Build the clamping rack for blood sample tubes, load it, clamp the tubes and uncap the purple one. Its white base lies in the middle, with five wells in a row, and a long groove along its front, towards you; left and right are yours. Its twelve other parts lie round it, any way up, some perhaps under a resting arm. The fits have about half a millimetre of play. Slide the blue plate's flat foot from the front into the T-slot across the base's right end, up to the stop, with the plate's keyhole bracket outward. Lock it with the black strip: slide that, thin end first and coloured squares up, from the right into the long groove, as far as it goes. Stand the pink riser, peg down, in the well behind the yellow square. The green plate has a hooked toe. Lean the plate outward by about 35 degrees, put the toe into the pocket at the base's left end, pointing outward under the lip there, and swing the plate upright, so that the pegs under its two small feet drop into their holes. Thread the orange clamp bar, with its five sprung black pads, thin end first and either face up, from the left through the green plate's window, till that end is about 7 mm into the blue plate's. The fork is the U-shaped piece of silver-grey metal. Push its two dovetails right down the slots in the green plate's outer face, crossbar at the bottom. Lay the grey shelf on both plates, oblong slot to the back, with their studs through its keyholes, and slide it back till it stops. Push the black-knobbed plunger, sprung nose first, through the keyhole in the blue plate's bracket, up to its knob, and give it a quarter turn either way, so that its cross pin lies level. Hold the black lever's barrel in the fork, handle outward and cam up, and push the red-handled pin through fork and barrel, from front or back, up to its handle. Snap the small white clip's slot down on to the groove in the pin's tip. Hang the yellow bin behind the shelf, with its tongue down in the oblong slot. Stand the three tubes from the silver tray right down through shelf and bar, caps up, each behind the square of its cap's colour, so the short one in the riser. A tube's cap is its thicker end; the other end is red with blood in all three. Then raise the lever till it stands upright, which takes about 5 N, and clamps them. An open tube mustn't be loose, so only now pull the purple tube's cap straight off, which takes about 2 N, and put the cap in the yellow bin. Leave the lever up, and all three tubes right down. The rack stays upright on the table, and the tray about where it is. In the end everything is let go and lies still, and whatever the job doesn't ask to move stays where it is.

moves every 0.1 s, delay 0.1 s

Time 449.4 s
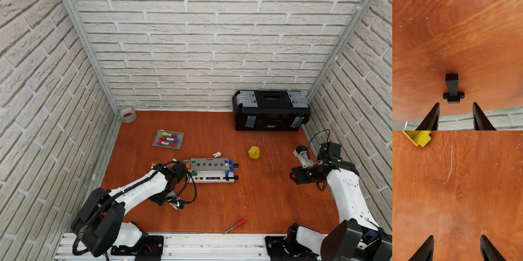C552 R610694343494593536599500517054 L456714327465593514456497410039

L499514511503500497500
L501512511503501497500
L501512510503501497500
L501512509502501497500
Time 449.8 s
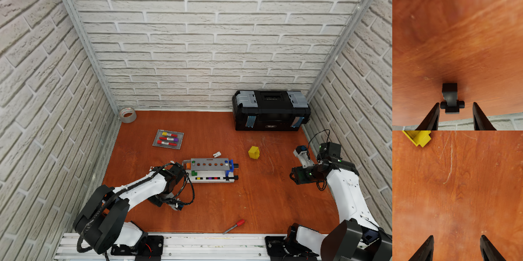C552 R610694343494593536599500517054 L455719327465593514456497410039

L501509509503500497500
L501509508502500498500
L501509508502500498500
L501510507
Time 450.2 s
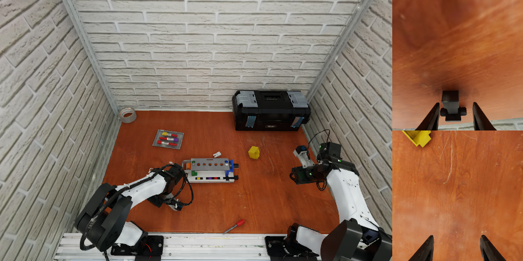C552 R610694343494593536599500517054 L454722328466593514456497410039

L501507507502500498500
L502503506502500498500
L502501506502500498500
L502501505
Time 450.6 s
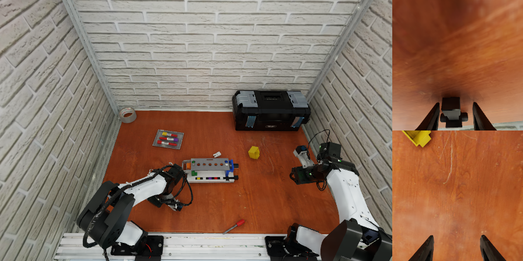C552 R610694343494593536599500517054 L454723329466593514456498410039

L501501505
L501501505
L501501504
L501501504
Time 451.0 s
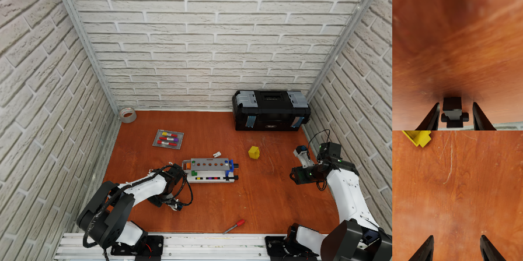C552 R610694343494593536599499517054 L454723329466593515455498411039

L501501504
L501501504
L501500504
L501501504
L501501503
L501501503
L501500502
L501500502
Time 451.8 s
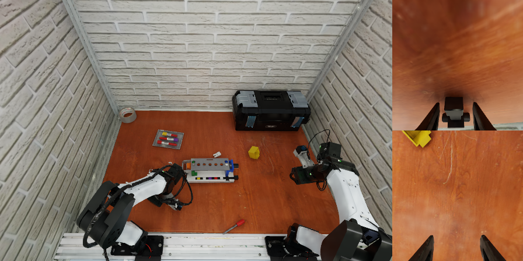C552 R610694343494593536599499517054 L454723329466593515455499410039

L501500502
L501500502
L501500502
L501500502
L501500502
L501500502
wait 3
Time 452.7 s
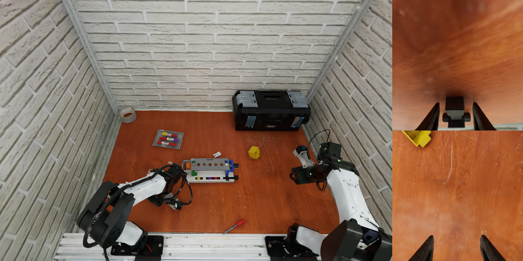C552 R610694343494593536599499517054 L454723330467593516456499410039

hold
L501500500500500499460
L501500500500500499460
L501500500500500499482
L501500500500500500481
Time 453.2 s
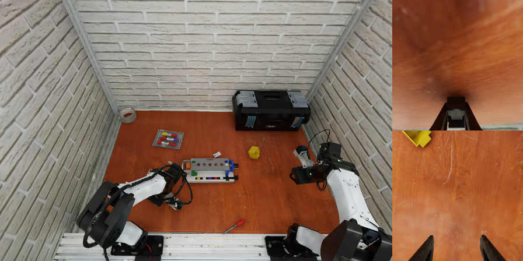C552 R610694343494593536599499517054 L454723330467593516456500410019

L501500500500500500481
R497501500500498500500 L500497500
R494502500500496500500 L500494500
R487505499499490501500 L500487500
R481507499499486501500 L500480500
R471511497499479502484 L501472501501499499490
R465514495498475503484 L501467501
R461517492497473504491 L501469500501494498490
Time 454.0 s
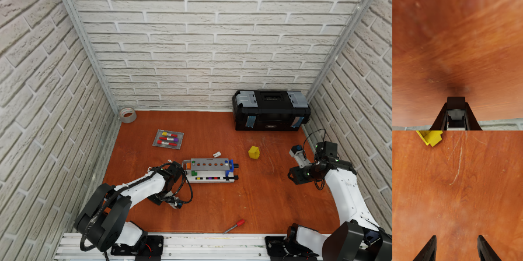C552 R605694343491593535596498529043 L454719331467593516456500410019

R461518490497472504500 L500473500501490497490
R461518488498471504500 L501477500501484495490
R461519486498471504500 L501479501503480493490
R461518485498471505500 L503480503504476492490
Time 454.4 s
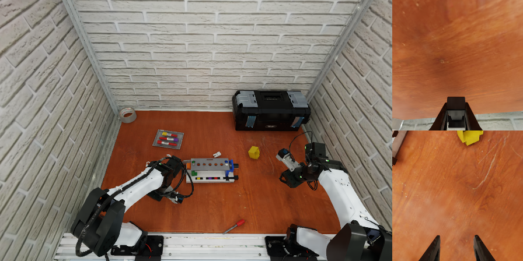C552 R595697342481593531585499553039 L455712332469594515463503407019

R462516485498471505500 L504481504504474491490
R463515484499471506500 L505481505505472490490
R463516482498471506500 L505483505504471490490
R464517479498471506500 L506486504503471491490
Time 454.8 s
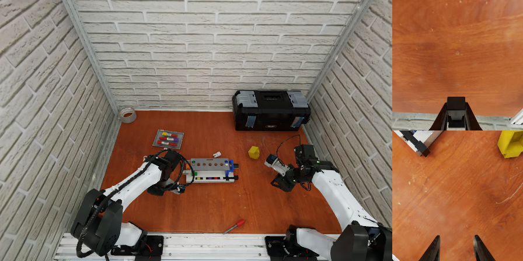C552 R585700338472593525567501574039 L455707334473596513486509401019

R464517477498471506500 L506487504502471491490
R466517475498471506500 L507488504502471491490
R466516474497471507500 L506488505502470491490
R468515472497471507500 L506488505502470491490
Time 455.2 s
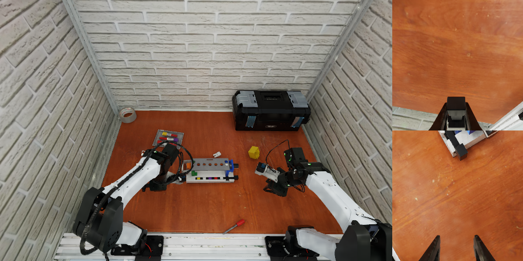C552 R575703333464592516545502590039 L457704336478597509514513402019

R469515471497471507500 L506488506502470491490
R470514468497472508500 L507489506502470491490
R471514467497472508500 L507489506502470492490
R473513465497472508500 L508490506501470492490
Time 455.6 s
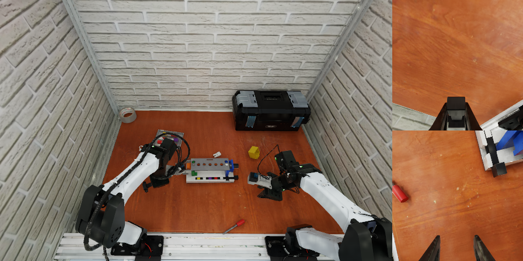C552 R567705327457590506518502598039 L458702338484598507541513410019

R474513464497472508500 L507491506501470492490
R476512462496472509500 L507491507501470492490
R478511462496473509500 L507491506501471492490
R484509469496480507500 L506492505501477494490
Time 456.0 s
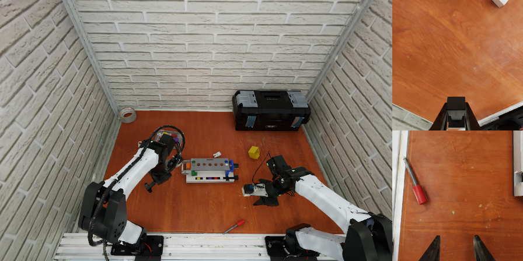C552 R560708319452588495491501600039 L459700340489599504564510424019

R486508471496482507500 L506493504500480494490
R489508473495484506500 L505494504500482495490
R489508472495484506500 L505494505500483495490
R491508473494486505500 L505493505500484496490
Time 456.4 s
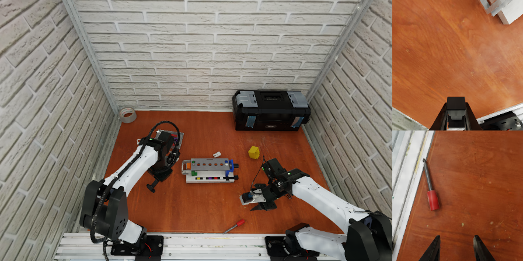C552 R556709315450586489474498597039 L460699341493600503577507437019

R494507477494490504500 L504494504501488497490
R495506479494491504500 L504494504501489497490
R495506479494492504500 L503494504500489497490
R494507477493491504500 L504494505500487496490
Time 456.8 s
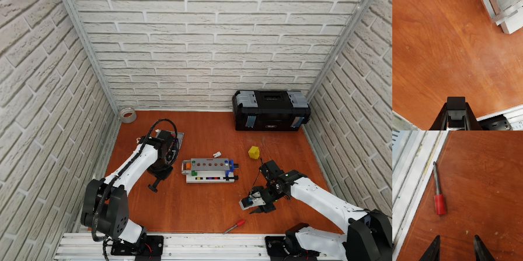C552 R554709312449585485466496594039 L461699342495600502584505446019

R495507476493490503500 L504494506500486496490
R495507477493491503500 L504494505500487497490
R497506479493493503500 L504494504500490498490
R498506481493495502500 L503495503501493498490
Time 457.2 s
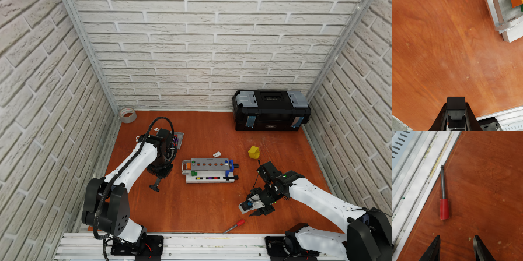C552 R553710309449584481459495591039 L461699343497600501589503455019

R499506483493497502500 L502495502501496499490
R499505484493497501500 L502495502501497499490
R500505484493498501500 L502495502
R500505485493498501500 L502495502
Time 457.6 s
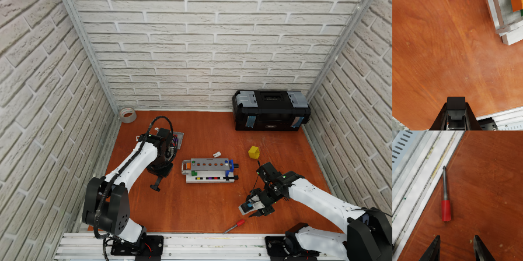C552 R553710309449583480458495591039 L462698343498600501590502457019

R500505485493498501500 L502495502
R500505485493498501500 L502495502
R500505485493498501500 L501496502
R500505485493498501500 L501497501
R500505485493498501500
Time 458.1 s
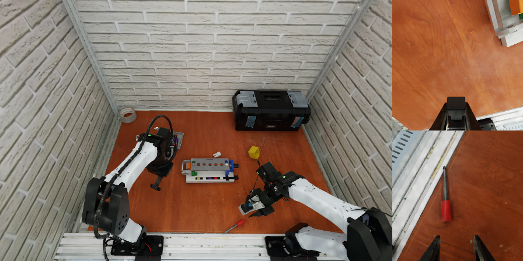C552 R553710308449583480458495590039 L462698343498600502591502459019

R500504487494498501500
R500502491495498501500
R500501494497499500500
R500500496
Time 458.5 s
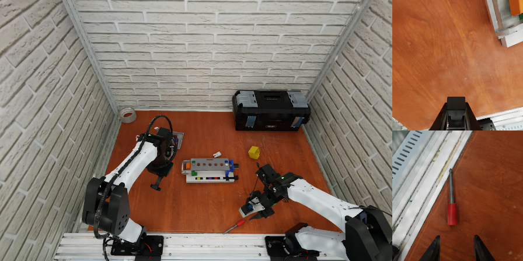C552 R553711306448582476456499590039 L462698343498600502591502459019

R501500496
R501500497
R501500497
R501500497
R501500497
R501500497
R501500497
R501500497
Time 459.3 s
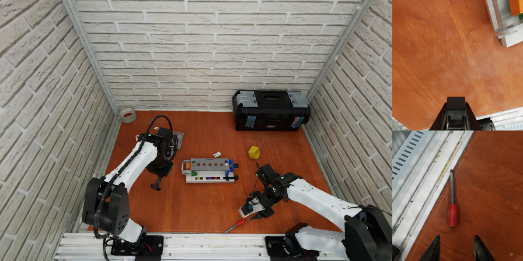C552 R552711306448582475456499590039 L462698343498600502591502459019

R501500498
hold
hold
R499500497500498501500 L501498503500492498490
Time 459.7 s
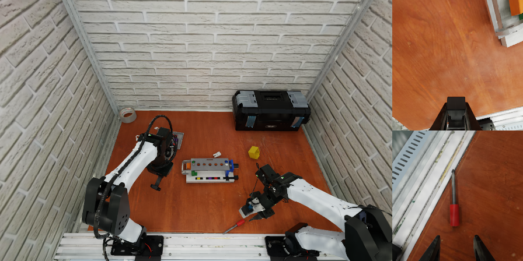C552 R553711305448582474456500590039 L462698343498600502591502459019

R498501494500496502500 L503497505499484496490
R498501495500496502500 L504497507499478494490
R499500497 L504499507497474494490
L504502506495473494490
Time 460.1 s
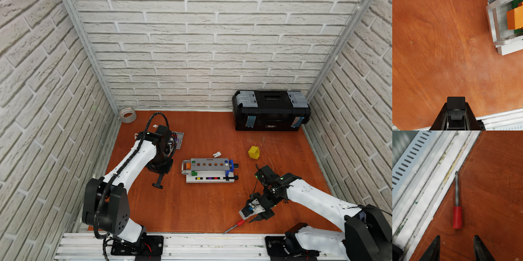C552 R552711304448581473454500589039 L463695345502600503596499472019

L504503507494472494490
L504505507494471494490
L504505506494471494490
L505505506493471494490
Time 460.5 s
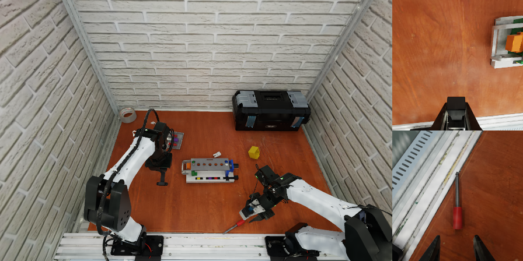C552 R552711304448581472453500588039 L464694347508600503600492498019

L505505507493471494490
L505505508493471494490
L504506507492471494490
L504506508492472494490
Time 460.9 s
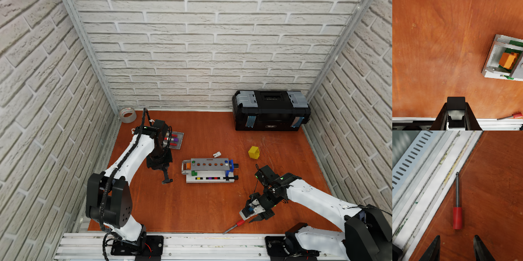C552 R552711304448581472452499588039 L466694349514599502596486526019

L505506508492472494490
L505507508491472494490
L505507508491472494490
L505508509491471494490
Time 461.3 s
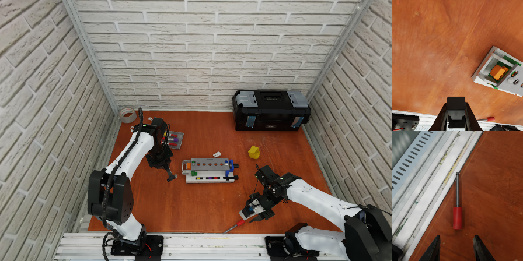C552 R552711304448581472452499588039 L467693352519598501584483551019

L505509509491471494490
L505509509491471493490
L505509511491472493490
L505510512491472493490
